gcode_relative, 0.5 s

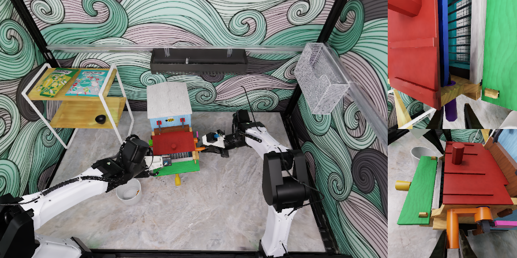R 384 -98 165, 2 89 -45, 94 13 31, 13. L 339 118 160, 70 -14 -70, -71 -9 -70, 26. Camera -124 -68 885, 65 1 -76, 1 -100 0

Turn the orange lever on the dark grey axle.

T1 G91 G1 X0.0 Y0.0 Z0.0 A0.0 B0.0 C0.0 S0.0
T2 G91 G1 X-0.3 Y-0.1 Z0.0 A0.0 B0.0 C0.0 S26.3
